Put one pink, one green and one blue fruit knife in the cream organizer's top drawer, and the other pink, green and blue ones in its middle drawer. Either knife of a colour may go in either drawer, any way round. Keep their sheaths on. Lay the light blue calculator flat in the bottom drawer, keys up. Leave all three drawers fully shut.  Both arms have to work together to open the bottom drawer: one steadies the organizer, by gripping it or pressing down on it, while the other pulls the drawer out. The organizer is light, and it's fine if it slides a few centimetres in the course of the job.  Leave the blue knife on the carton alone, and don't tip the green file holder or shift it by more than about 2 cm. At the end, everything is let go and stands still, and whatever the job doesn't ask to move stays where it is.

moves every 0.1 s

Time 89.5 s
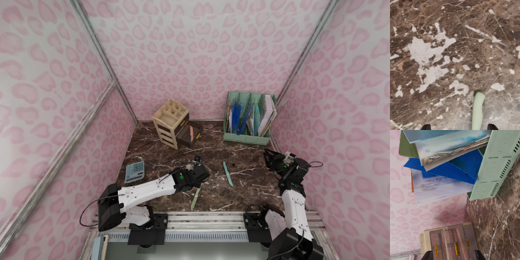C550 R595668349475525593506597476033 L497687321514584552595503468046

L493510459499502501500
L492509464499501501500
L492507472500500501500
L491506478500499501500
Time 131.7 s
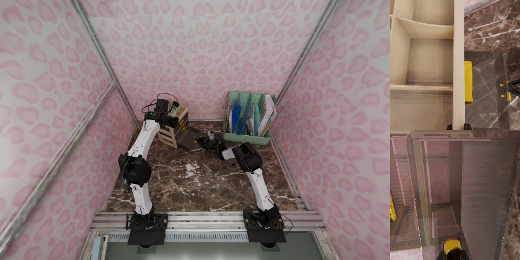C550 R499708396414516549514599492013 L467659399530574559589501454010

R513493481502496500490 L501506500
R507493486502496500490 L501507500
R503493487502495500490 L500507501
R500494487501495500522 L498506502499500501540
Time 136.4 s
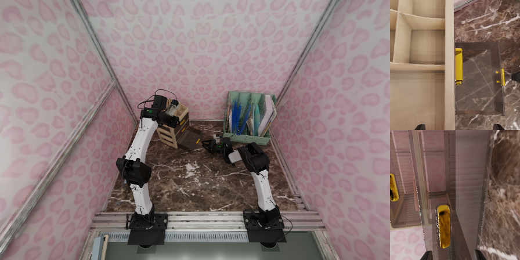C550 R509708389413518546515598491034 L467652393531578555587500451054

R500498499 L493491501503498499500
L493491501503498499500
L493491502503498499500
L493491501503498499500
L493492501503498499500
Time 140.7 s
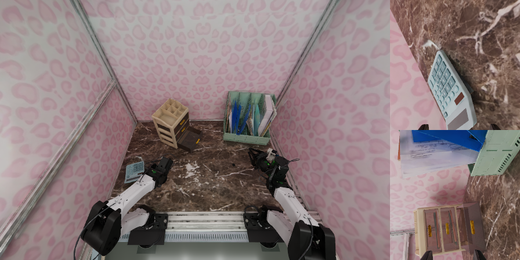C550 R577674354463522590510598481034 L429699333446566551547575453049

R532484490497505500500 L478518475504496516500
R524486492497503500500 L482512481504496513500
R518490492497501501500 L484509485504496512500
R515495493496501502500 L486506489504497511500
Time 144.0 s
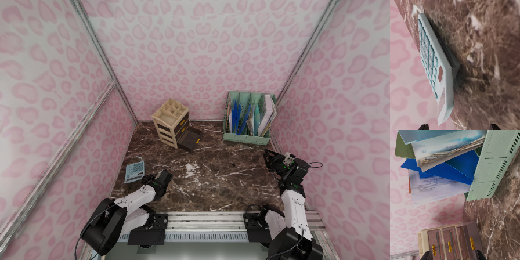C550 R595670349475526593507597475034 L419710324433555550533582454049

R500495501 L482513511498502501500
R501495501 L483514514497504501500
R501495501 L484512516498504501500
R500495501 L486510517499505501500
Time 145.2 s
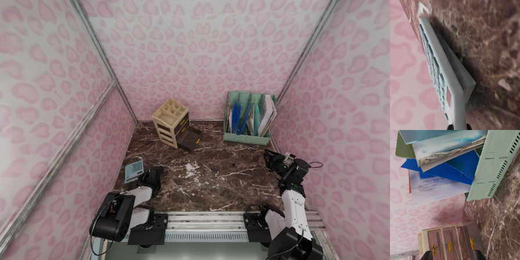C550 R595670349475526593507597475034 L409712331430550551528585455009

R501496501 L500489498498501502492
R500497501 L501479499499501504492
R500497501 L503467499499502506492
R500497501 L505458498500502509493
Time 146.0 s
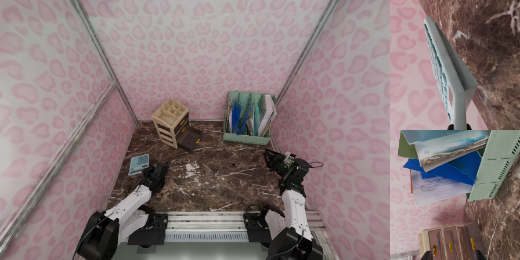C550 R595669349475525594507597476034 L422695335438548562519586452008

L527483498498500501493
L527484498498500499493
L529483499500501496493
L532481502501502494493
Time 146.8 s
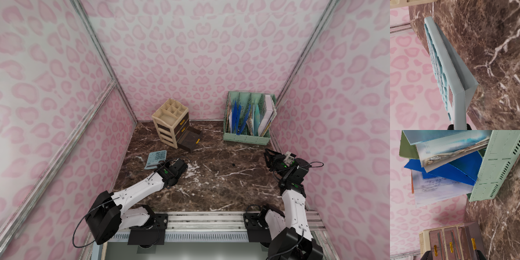C550 R595668349476525594507597476034 L446688338452557567520581445008

L533479505501504496493
L532479505501504496493
L534478506502504496493
L535477506502504496493
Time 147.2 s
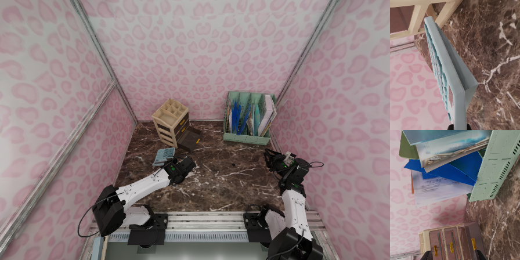C550 R595668349476525594507597476034 L460682340461560570520580443008

L534478506502504496493
L534478507501505496493
L535478507501506497493
L534478507501507498493
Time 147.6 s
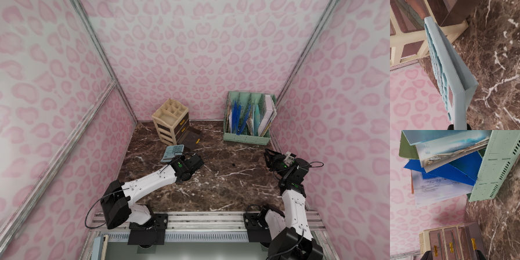C550 R595669349476525594507597476034 L471677343468561572520579442008

L536479510502507496493
L536479513503507495493
L538478516504507493493
L530481513504505494493
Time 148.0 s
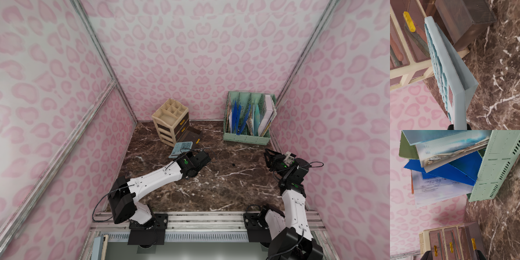C550 R595669349476525594507597476034 L484673346478563575520578441008

L527483521504506494493
L525485530504507494493
L521486529504506495493
L518489537504506494493
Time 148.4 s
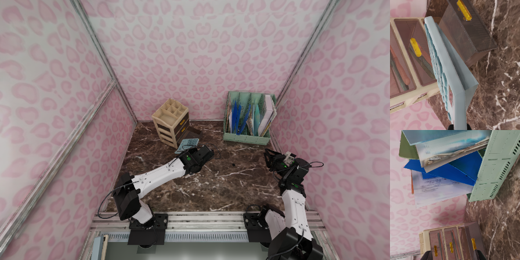C550 R595669349476525594507597476034 L490672351485563576519577439008

L516491542504507493493
L515491544505508493493
L516492548505509493493
L518491549506510492493
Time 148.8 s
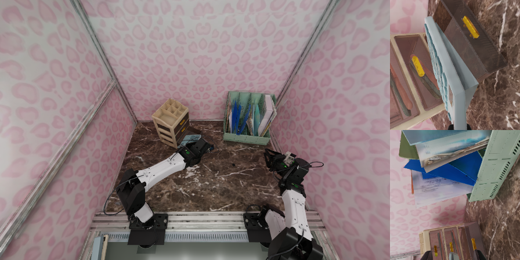C550 R595669349476525594507597476034 L492675363493565576517576437008

L519491550506510491493
L517490548507509491493
L517488543507509491493
L516485538507508492493
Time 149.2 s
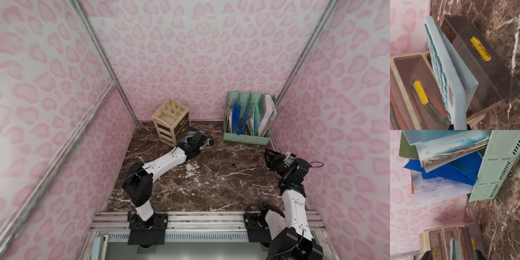C550 R595669349476525594507597476034 L495678375501565576515575435008

L515483534507507492493
L513482528507505493493
L510482525507504493493
L509483522507503494493
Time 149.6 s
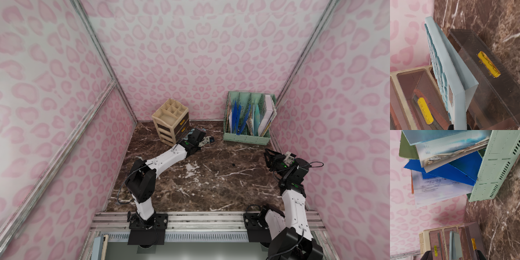C550 R595669349476525594507597476034 L497679380506565576514575435008

L508483522506503494493
L507482519506502494493
L504482514506500495493
L501483509506499496493
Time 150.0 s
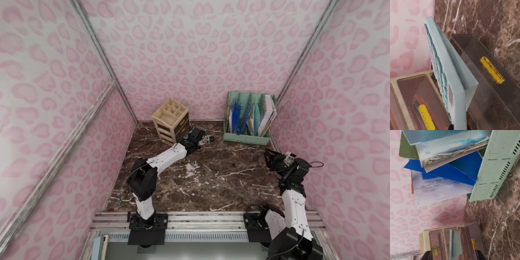C550 R595669349476525594507597476034 L498679382509565575513574434008

L499484506505498497493
L499484506505498497493
L499484506505498497493
L499484506505498497493
L499484506505498497493
L499484506505498497493
L499485506505498497493
L500486505505498497493
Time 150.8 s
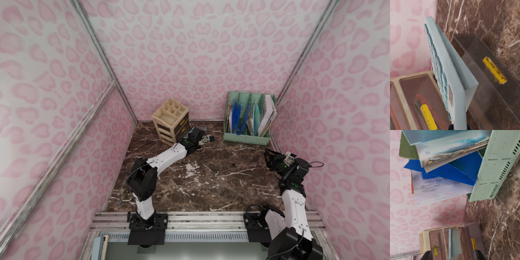C550 R595669349476525594507597476034 L497679383509564576514575435008

L500487504504499497493
L499488503503499498493
L499489502502499498493
L499490502502499498493
L499490502502499498493
L499490502502499498493
L499490502502499498493
L499490502502499498493
L499490502502499498493
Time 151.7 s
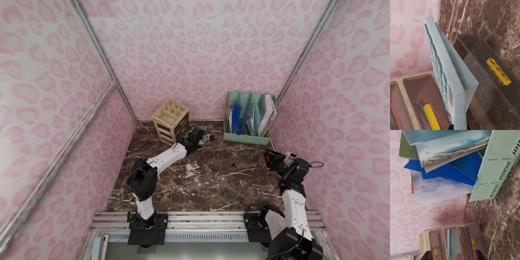C550 R595669349476525594507597476034 L498678383509563577515576437008

L499491501
L500493501
L500496500
hold
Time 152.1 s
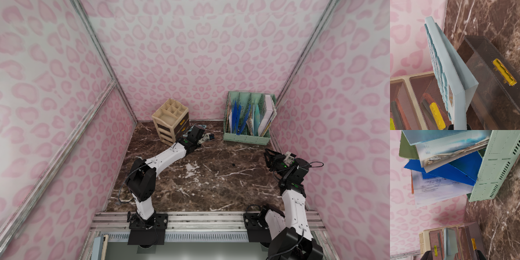C550 R595669349476525594507597476034 L497676384509561578516577438008

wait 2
L499502500500502498493
R501500500 L498504501501504496493
L494513502501506492493
L492525501500509491493
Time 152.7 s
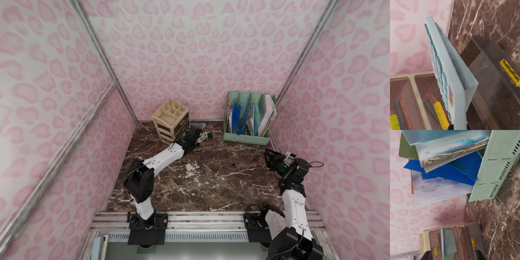C550 R595669349476525594507597476034 L496674385511559580520577440008

R499500500 L492536501498511490493
L496538502498513489493
L499541503498513490493
L501542503498513491493
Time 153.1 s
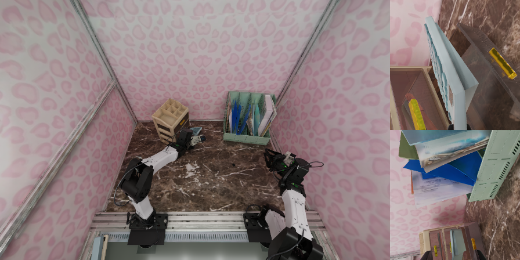C550 R595669349476525594507597476034 L488685386521559578525574437008

L506534502499512493493
L505533502498510496493
L501535502498509499493
L496538502497507501493
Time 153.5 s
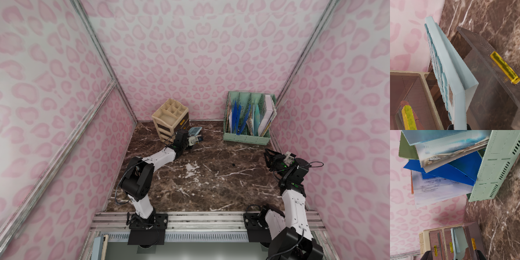C550 R595669349476525594507597476034 L487689389529556578526573437008

L493541501497506502493
L491541503497505504493
L492540502497506504493
L494539500499505510493
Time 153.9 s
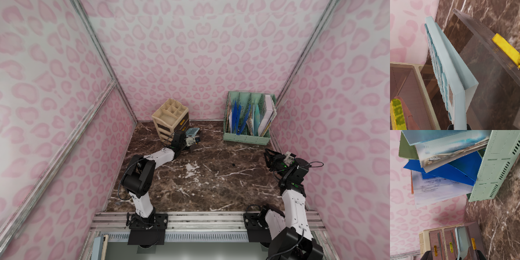C550 R595669349476525594507597476034 L482694391527556578525574438008

L495538499501504516493
R494507503499500501466 L497537498502504520493
R488514506498499501466 L497537498502504522493
R476519510498496502486 L498533497501504518520
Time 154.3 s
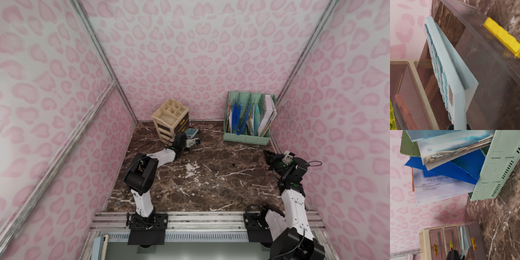C550 R594668350475524594508597477000 L481697393521557580515579440008

R468525511497494503500 L498529496500504514520
R466524511498494503500 L498526495499503510516
R466520512500494502500 L500528494495503508500
R466518513501495501500 L500530493493504507500
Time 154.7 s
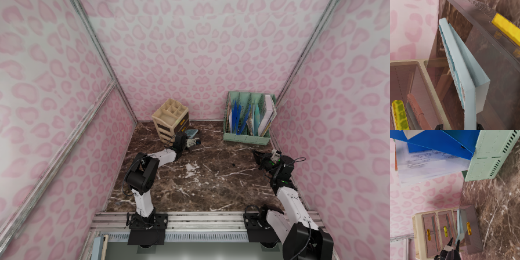C550 R580675354462526589509597475000 L480696394518553583509583445027

R465518514501494501500 L501529493492504506500
R477513510501497501500 L502529492492504506500
R478509511502497501500 L504524493492504504500
R473506513504496501500 L505519494492505503500
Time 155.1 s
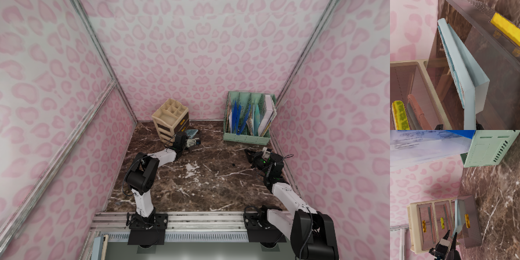C550 R570679358456525586511597477000 L480696395517553583507583445027

R463509516503493502500 L506514495492506502500
R474507512503496502500 L505516494493506502500
R476502513504497502500 L504517491490505501500
R473497516506496502500 L503515490487505501500
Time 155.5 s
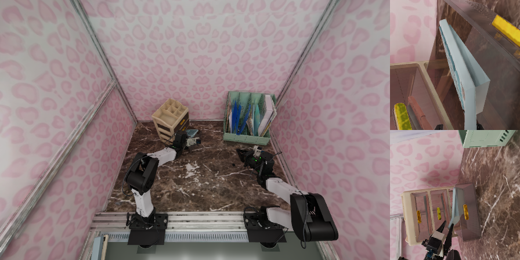C550 R560683361448524582511597479000 L481695395518555581506582443027

R463502518505493502500 L503513489485505501500
R473501515504495502500 L502514489486504500500
R473501514504496502500 L502513485486504500500
R471503514505495502500 L501513483485504500500
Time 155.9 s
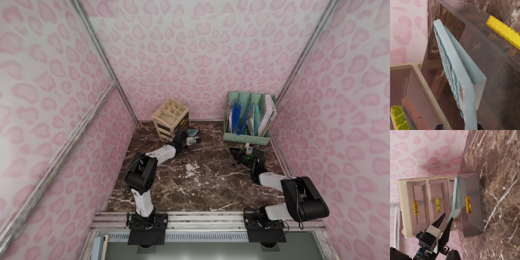C550 R549685365441522578512598482000 L481695394519562576505577436027

R462508516503493502500 L501511480483504501500
R472508511502495502500 L501512482485504501500
R472506509502494502500 L501513478486504501500
R469506509503492502500 L502515474487505501500
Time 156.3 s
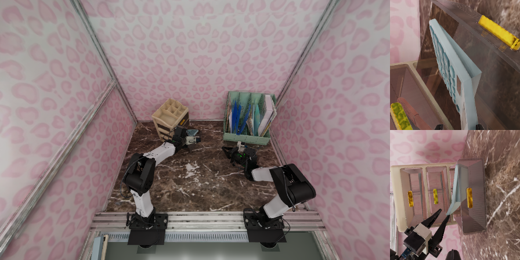C550 R540688368436520574513598484000 L480693393519567572504573431027

R460511510502489502500 L502513472488505501500
R466512506500490502500 L503514474489504501500
R466512504501490501500 L502510476490503501500
R464512505502489501500 L500506477490502502500
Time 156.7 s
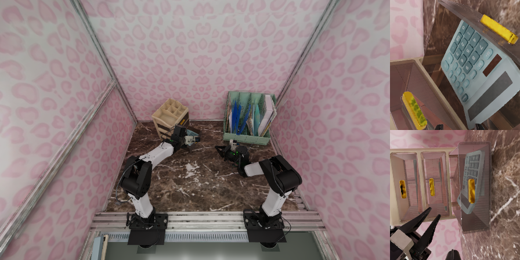C550 R528692372428518567513598488000 L479688389519568571504572431027

R457515507502488501500 L497500479491501503500
R467514503501490500500 L498501482492501503500
R470518504499491499500 L498496482493501503500
R471522507498491498500 L498494479491501503500
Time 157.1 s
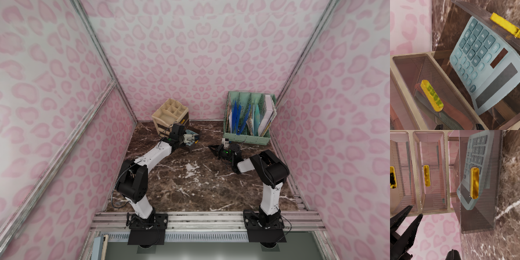C550 R518695376422516560513599490000 L478681388518567572505573432027

R466529510497489498500 L497491477491502503500
R475533517496489497500 L491496468489501499533
R486533524496490497500 L484507460486499497533
R496528524496493498500 L484520459484499496518
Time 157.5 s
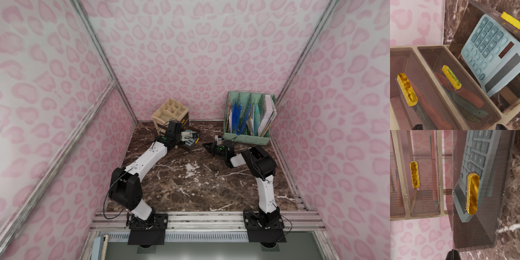C550 R509700383416516552514599493000 L475669383519564574509574433059

R506526526496494498500 L478529459485497494500
R514527528495494498500 L474533460487494491500
R516527529495494498500 L474530462490493490500
R513526521495495498500 L475525463491493489500
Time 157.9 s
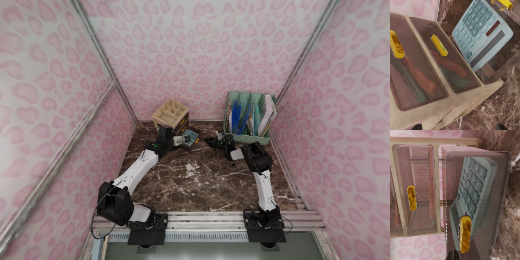C550 R512702394415515550514599495000 L466670374517566573519571432059

R509525511494495498500 L477524464491493489500
R506525505493496498500 L476528462490493489500
R505525503493497498500 L483531468489496491500
R505524500493498498500 L483532468488496491500
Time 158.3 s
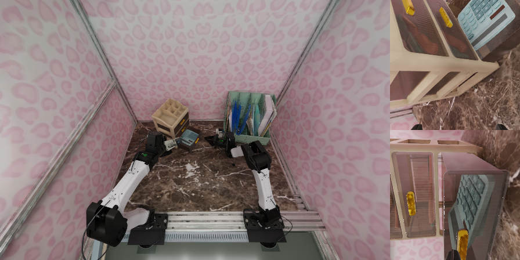C550 R514703398412514546514599497000 L455667365515562577535570438059

R505523498493499497500 L481534467486495491500
R505523497493500497500 L475537461485494490500
R505523498493500498500 L482536466485496491500
R505520498493501498500 L481534468486496490500
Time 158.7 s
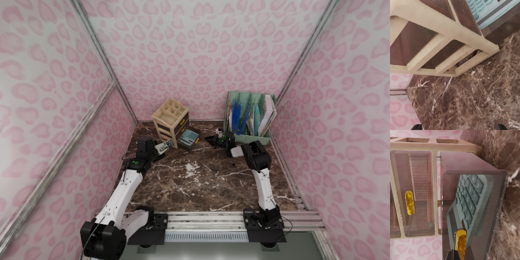C550 R514704398412514546514599497000 L445667358512561579547566442059

R504517498493502499500 L480534470486496489500
R504515498494503499500 L474535468486494487500
R504516498494503499500 L472532468487495486500
R504516497494502499500 L474530471488496486500
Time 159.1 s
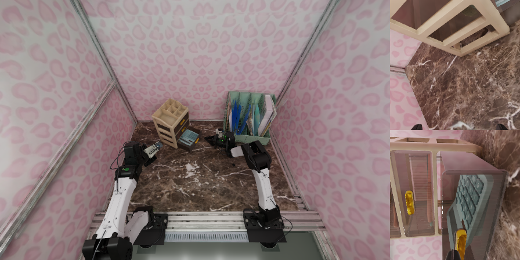C550 R514704398412514546514599497000 L431667352506559580561562450059

R504516497494502499500 L475530473488497486500
R504516497494502499500 L478529476488499485500
R504516497494502499500 L479527479489499484500
R504516497494502499500 L483524483490501484500
